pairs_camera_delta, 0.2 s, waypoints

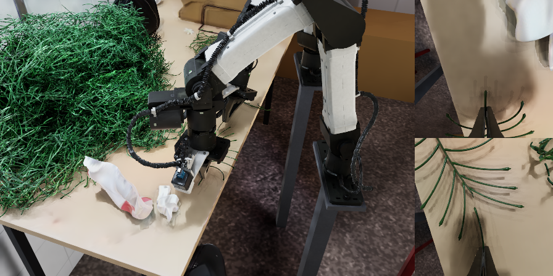R 50 -53 1023, -25 91 33, -80 -39 46, 2. L -9 77 866, 2 76 65, -92 -25 31, 3. Camera 646, 0 -76 -65

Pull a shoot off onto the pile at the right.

R: position x=+12 y=-43 z=+14 rotation rx=+0.3 ry=+0.0 rz=+0.2 grip=-2 | L: position x=+0 y=+0 z=+0 rotation rx=-0.1 ry=-0.5 rz=-0.3 grip=-3
